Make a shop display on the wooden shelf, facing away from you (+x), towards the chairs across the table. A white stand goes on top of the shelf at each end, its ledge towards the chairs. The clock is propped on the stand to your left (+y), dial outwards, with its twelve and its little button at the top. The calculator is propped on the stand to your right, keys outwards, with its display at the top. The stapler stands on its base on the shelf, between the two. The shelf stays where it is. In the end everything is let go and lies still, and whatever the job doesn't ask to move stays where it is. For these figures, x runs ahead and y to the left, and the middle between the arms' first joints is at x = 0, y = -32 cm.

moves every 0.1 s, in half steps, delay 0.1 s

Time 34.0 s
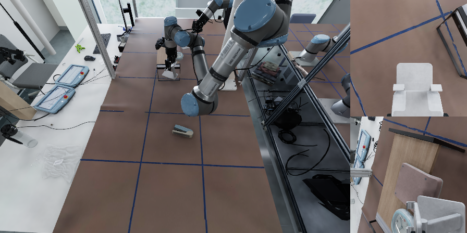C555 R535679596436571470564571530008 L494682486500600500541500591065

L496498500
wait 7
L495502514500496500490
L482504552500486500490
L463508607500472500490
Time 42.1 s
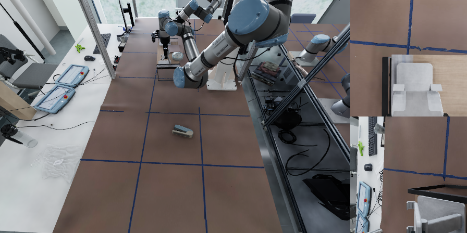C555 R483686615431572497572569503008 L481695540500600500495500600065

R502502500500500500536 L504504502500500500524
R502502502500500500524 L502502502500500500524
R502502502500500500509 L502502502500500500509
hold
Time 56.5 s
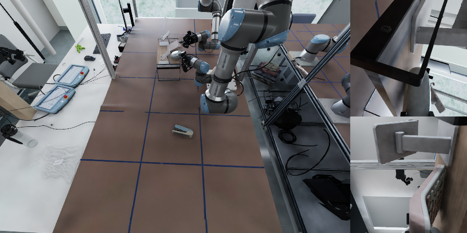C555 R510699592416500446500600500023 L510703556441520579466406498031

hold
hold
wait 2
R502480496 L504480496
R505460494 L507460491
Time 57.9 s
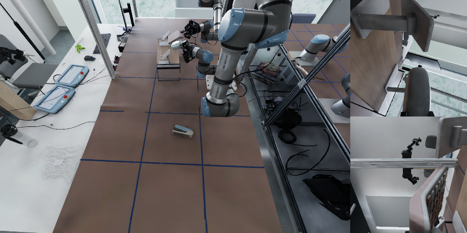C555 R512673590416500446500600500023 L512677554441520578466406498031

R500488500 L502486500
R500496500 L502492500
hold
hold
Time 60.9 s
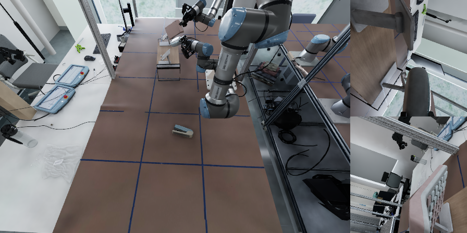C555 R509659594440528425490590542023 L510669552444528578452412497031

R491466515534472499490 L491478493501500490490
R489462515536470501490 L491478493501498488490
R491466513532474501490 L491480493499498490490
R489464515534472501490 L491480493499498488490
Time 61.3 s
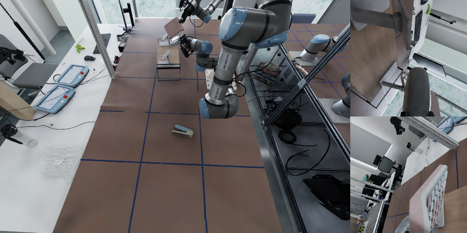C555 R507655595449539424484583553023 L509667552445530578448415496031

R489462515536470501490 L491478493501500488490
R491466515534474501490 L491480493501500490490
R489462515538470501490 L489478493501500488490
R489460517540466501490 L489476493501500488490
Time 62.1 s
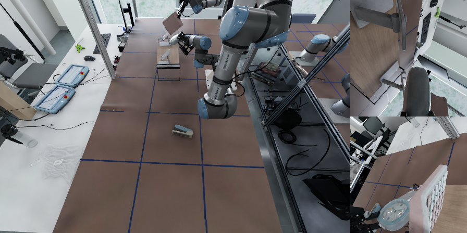C555 R504647599469564430466561571023 L507662550448536578439421496031

R486470523550458502490 L485476489501500484490
R486474523550458500490 L485476491501500484490
R486480523550458500490 L485476491503500484490
R486486523550458500490 L485478491503498484490
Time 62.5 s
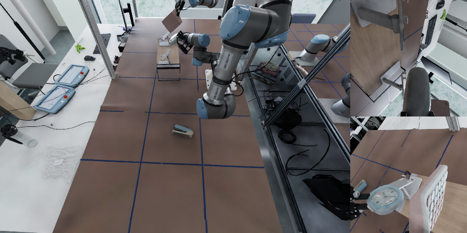C555 R503644602478577440454547576023 L506660549450539578434425495031

R486492523550458500490 L483482489503498484490
R486498525550456500490 L481484488501498484490
R486504525550456500490 L479488486501498484490
R486508527550456502490 L479490484501500484490
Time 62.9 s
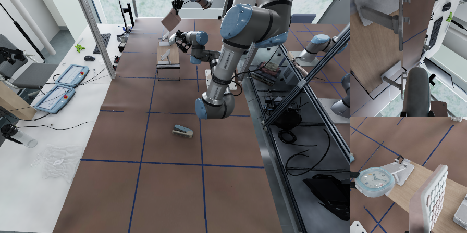C555 R500643605489589457439528574023 L504658548453542578429430494031

R484512527550456502490 L479490484500500482490
R484518527552458502490 L479492484502500482490
R484522527552456500490 L477492484502498482490
R484528527552458500490 L477492484503498484490
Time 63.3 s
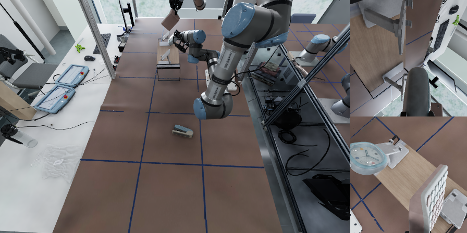C555 R498645608494597475426512566023 L501658546456545578424436494031

R484528525550460500490 L472500480501498484490
R484528525548462500490 L470506478501498484490
R486524521540468501490 L470512478501498486490
R486524519538468501490 L468516477501500484490
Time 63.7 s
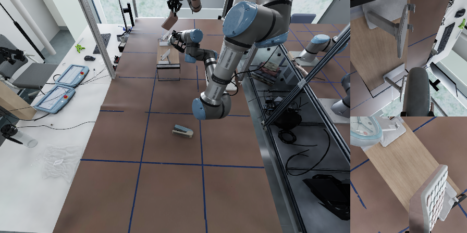C555 R496648610496600492417501556023 L499657544458547578420441493031

R486524519538468501490 L468520477501500484490
R487522517534472501490 L470518478501500486490
R487524517536470501490 L468520477501498486490
R487524517536470501490 L468520477501498486490
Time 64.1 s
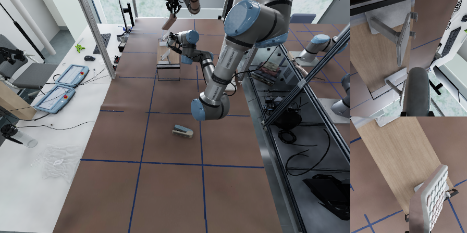C555 R494651613495599509410492542023 L495660542462549578416447493031

R487522515534472499490 L470518478501498486490
R489522513532474499490 L470520478501498486490
R489522511530476500490 L470520478501500488490
R491522511530476500490 L472520480501500488490
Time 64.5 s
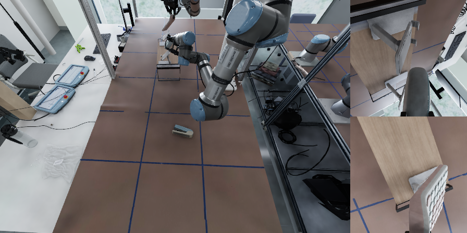C555 R493653615493598521406487531023 L492662540464551578413451492031

R493520509526480500490 L474518482499500490490
R493522509524480500490 L477516484499500492490
R495522506522482500490 L479514484499498492490
R494522504520484500490 L481514486499498492490
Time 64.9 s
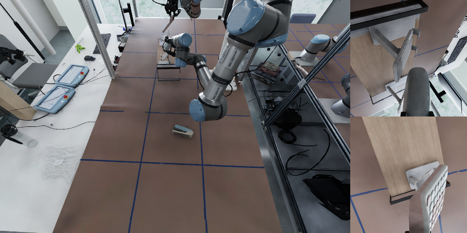C555 R492656616491594532403484520023 L489665537466553578411455492031

R496522504518484500490 L483512485501498492490
R496522502516486501490 L483512487501500494490
R498520502516488501490 L485510487501500494490
R498516502512490501490 L487508489
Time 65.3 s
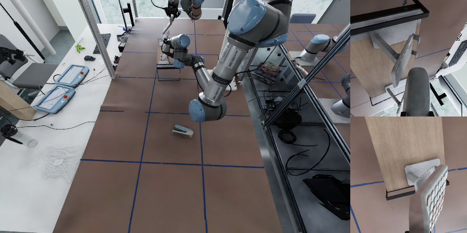C555 R491658616488592538402482512023 L487666536468553578410458491031

R498516504512492501490 L487508491
R498514504510492501490 L489508491500500496490
R500514504510492499490 L489506491
R500514504510494499490 L489506493
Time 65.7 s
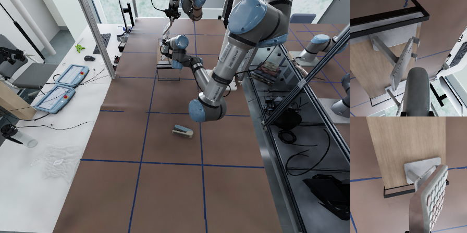C555 R491660616486590541402481508023 L486667535469554578409460491031

R500512502510494499490 L489504493
R500512502508494499490 L491504493500498496490
R500510502508494499490 L492504495
R500510502508494499490 L492504495
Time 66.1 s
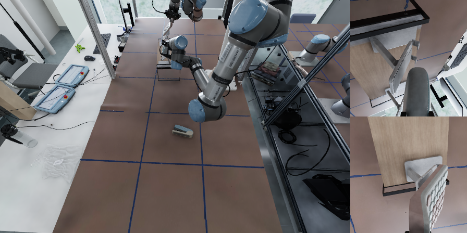C555 R491661616485588545402481504023 L485668535469554578408461491031

R500510502508496499490 L492504495
R500510502506496500490 L492502495
R500510502506496501490 L494502495500500498490
R500510502506496501490 L494502495
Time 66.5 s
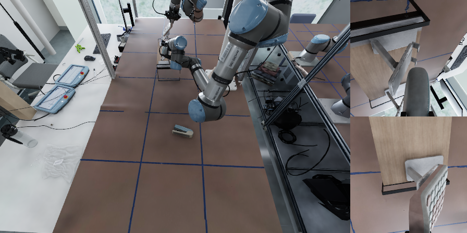C555 R491662616484587547402481501023 L484669534469555578408462491031

R500510502506496501490 L494502495
R500510502506496500490 L492502495500500498490
R500510502506496500490 L492502495
R500508502506496500490 L494502495
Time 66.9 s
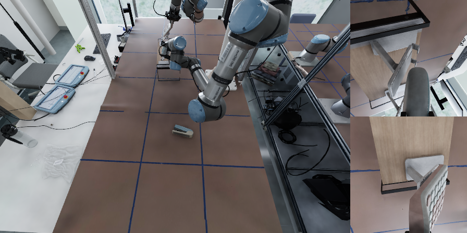C555 R491663616482586548402480499023 L484669534470555578408463491031

R500506502 L494500497
R500504502 L496498498
L496498498
hold
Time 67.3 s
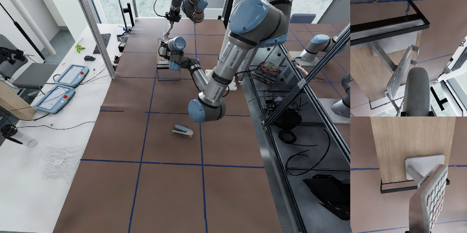C555 R491664616482585549402481498023 L483669533470555578408463491031

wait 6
R498512498 L500512500502496500490
R496524496498500502490 L498524500502492500490
R493534493 L498534500502488500490
R493540491498498502490 L498544500502486500490
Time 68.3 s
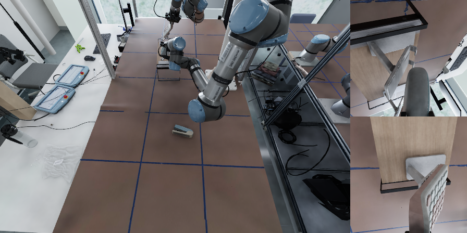C555 R491665616482585550402481497023 L483670533469554578408463489031

R487538493 L496540498502490500490
R483536493 L492536499502494500490
R486526495 L494528499
R488518497 L496520498
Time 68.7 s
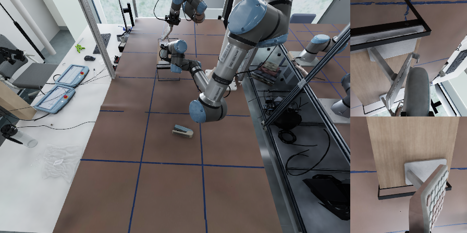C555 R490670616481585549402480497023 L482674533465554577408463485031

R494510499500500502514 L496512500500498500519
R496506498500500502513 L498506500500498500519
R498502498500500502513 L498502500500500500519
R500502498500500500513 L500502500500500500519
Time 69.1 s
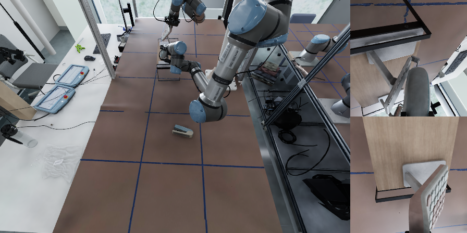C555 R488671616481585549402480497025 L481675533465553577409463484031

R502494496498500500508 L508496501500500500519
R503488492 L516488501
R505480488 L522480502
R505474486 L528476502
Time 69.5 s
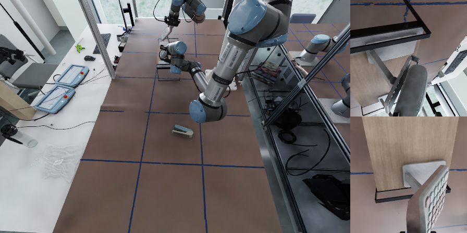C555 R489671615481585549402480497036 L482674533465553577409463484050

R506466481 L532474501498500498511
R508458477 L536470501498500498511
R510452475500500500506 L538468501498500500522
R510450473500500500506 L540466501500500500521
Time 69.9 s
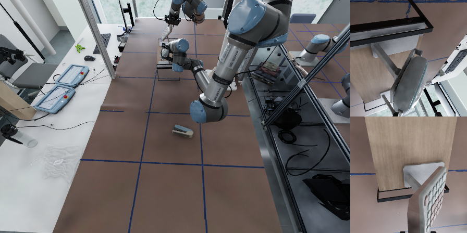C555 R490667613481585549402480497036 L485671533465554577409463484055

R508456477500500500512 L536464501500500500516
R506464481500500500512 L532462501500500500510
R505470486500500500506 L528460502500500500505
R505474490500500500505 L526460502
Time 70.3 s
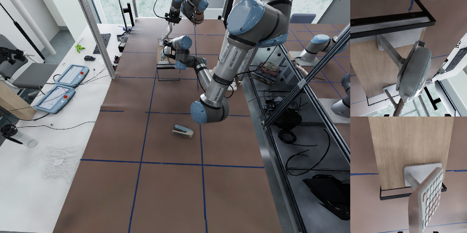C555 R491663610481585549402480497047 L489666534465553577409463484071

R505478490 L526458502
R503478492 L524460500
R503480492500500500506 L521464490496504502500
R503482492500500500506 L518466480494506502500
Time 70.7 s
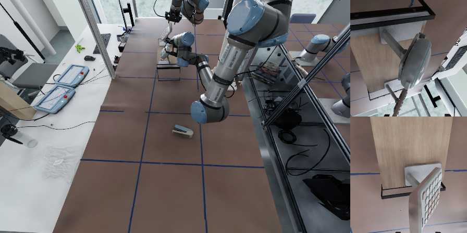C555 R491660609481585549402480497047 L492661534465553577409463484071

R503482494500500500506 L516470473490510505500
R503482494500500500506 L513472465489512507500
R501482494 L513474461489512507500
R501482494 L513474459489512509500
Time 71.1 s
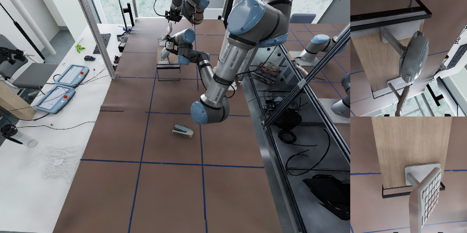C555 R492659608481585550402480497053 L494657531467555576409460489071

R501482492 L513474459489512509500
R501486494 L509480465491510507500
R502484496500500500509 L509480465491510507507
R500484498500500500509 L509478465491510507507
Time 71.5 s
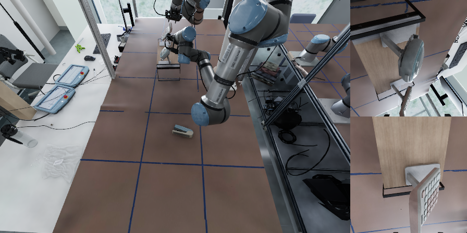C555 R492657607481585549402480497053 L495654526468557575410457495071

R500482500500500500509 L511476463489512507507
R500480500500500500508 L511476461489512507507
R500480500 L511474459489512507500
R500478500 L511474459489512507500
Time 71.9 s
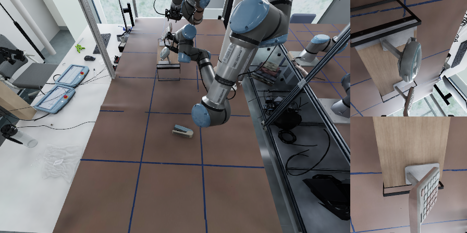C555 R492656607481585550402480497062 L496651523470560575411455500078

R500478500 L510474457487512507500
R500482502 L509480465491510507500
R500482502498500500509 L509480465489510507500
R500482502498500500509 L511480465491510507500
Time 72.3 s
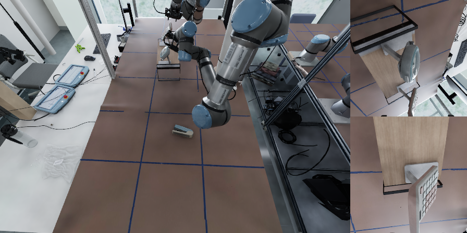C555 R492654607481585550402480497062 L497648518472562573413452507078

R500480500498500500509 L511478463489512507500
R500478500498500502509 L511476461489512507500
R500478500 L511474459489512507500
R500478500 L513474459489512509500
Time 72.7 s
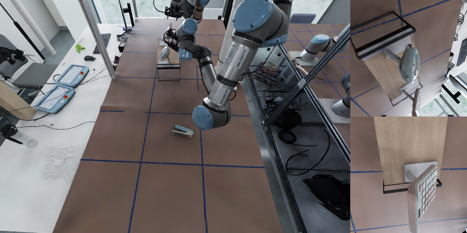C555 R492652607481585549402480497071 L498646514473564572414450513078

R498478502 L512474457489512509500
R498482502 L509478465491510507500
R498482502500500500509 L509480465491510507507
R498482500500500500509 L509478465491510507507
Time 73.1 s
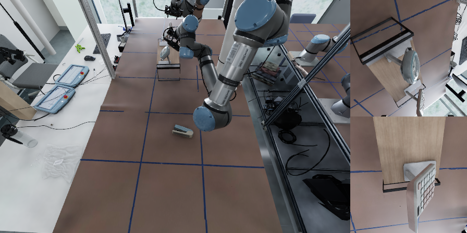C555 R492650607480585549402479497071 L499642509474567570417448519078

R500480500500500500509 L511478463489512507507
R500480500500500500509 L511476461489512507507
R500478500 L513474459489512507500
R500478502 L511474459489512507500
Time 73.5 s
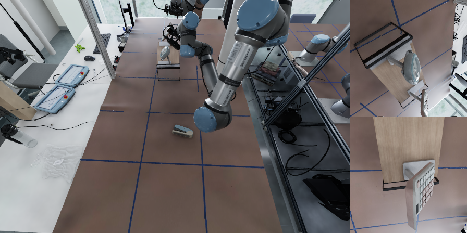C555 R492648607480585549402479497080 L500640505475569568419446525085

R500480502 L511476459489512507500
R500482502 L509480465491510507500
R500484500500500500509 L509480467491510507500
R500484500500500500509 L510482471491508507500
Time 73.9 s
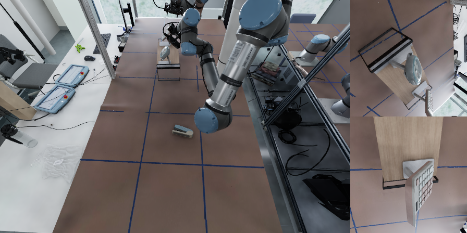C555 R492646607480585549402479497080 L502636500477571566423445532085

R500484500500500500509 L508484471492508505500
R500484500500500500509 L508484473492508505500
R500486500 L508486475492508505500
R500488502 L506486477492506505500
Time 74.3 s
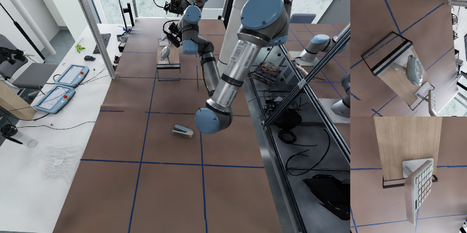C555 R492645607480585549402479497088 L502635497477573565425444536085

R500488502 L506488479494506504500
R500490502 L506490481494506502500
R500490500 L505490484496504502500
R500490500 L505492484496504502500
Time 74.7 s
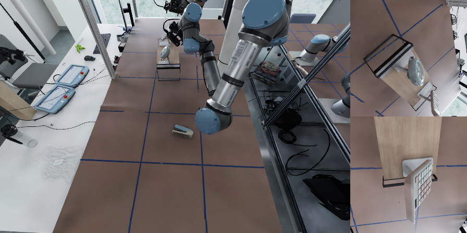C555 R492644607480585550402479497088 L503633495478574563427444540085

R500490500 L505492486
R500490500 L505494488496504502500
R500492502 L503494488
R500492502 L503496490
